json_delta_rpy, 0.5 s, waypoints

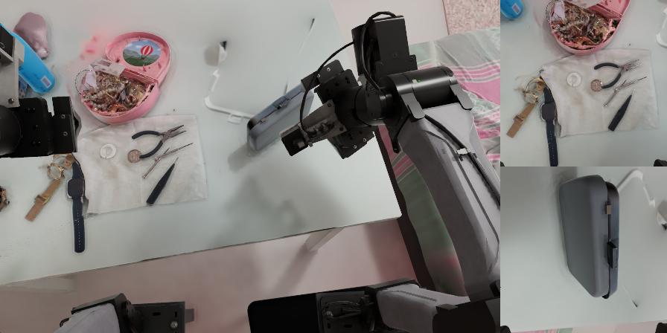R 327 -133 193, 37 31 -88, 76 45 47, 92. L 272 272 310, 48 -1 -88, 2 -100 2, 92. Camera 29 1 792, 33 -2 -94, -5 -100 0

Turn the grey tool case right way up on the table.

{"right": {"position": {"x": 39.9, "y": 70.1, "z": -41.8}, "rotation": {"roll": -20.3, "pitch": 9.3, "yaw": -0.9}}}
